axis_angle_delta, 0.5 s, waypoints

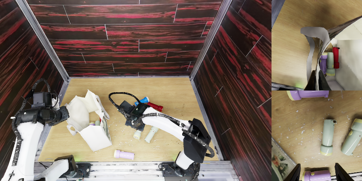R 216 -54 142, 23 6 -97, -32 -94 -14, 60. L 233 324 234, 48 -3 -88, 36 -90 23, 4. Camera -119 -59 886, 63 0 -78, -1 -100 -1

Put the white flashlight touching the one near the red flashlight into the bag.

right position: 2.2 -2.7 -6.3; rotation: -0.65 0.64 -0.41 9.4; gripper: 6.0
left position: 0.0 0.0 0.0; gripper: 0.0
